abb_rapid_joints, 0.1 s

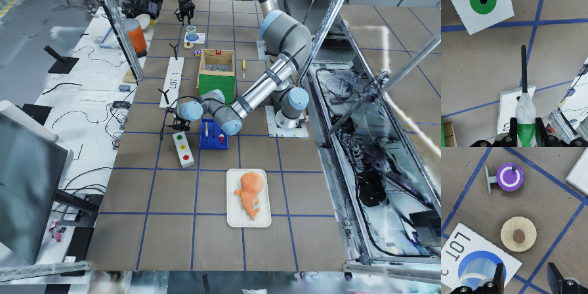R joints 78 -62 75 -106 -90 -136, 704 -390 190, 1 0 -100, 83 56 1, 46. L joints -55 -112 -98 -59 46 -55, 675 460 189, 41 -56 -72, 91 15 40, 21. Camera 455 1131 1014, -2 -48 -87, -100 -1 3
T_ROB_R: MoveAbsJ [77.7,-61.8,75.4,-105.8,-90.0,-136.2], vmax, fine, tool0;
T_ROB_R: g_MoveTo 45.7;
T_ROB_L: MoveAbsJ [-54.7,-112.0,-98.0,-58.6,45.5,-55.5], vmax, fine, tool0;
T_ROB_L: g_MoveTo 21.1;

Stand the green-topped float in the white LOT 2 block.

T_ROB_R: g_MoveTo 46.0;
T_ROB_L: MoveAbsJ [-51.2,-112.9,-100.4,-56.7,39.1,-61.2], vmax, fine, tool0;
T_ROB_L: g_MoveTo 0.0;
